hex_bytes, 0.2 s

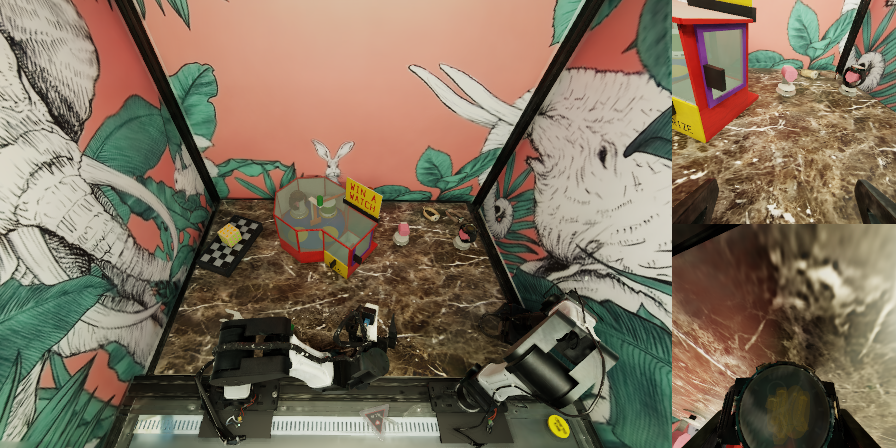R 496 821 296, -20 93 32, -33 24 -91, 68. L 120 749 301, 36 17 92, 93 -15 -34, 91. Camera 874, 1 76 65, 100 -1 0

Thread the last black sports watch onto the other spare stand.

70772586789289D6555F9800800800800800800013
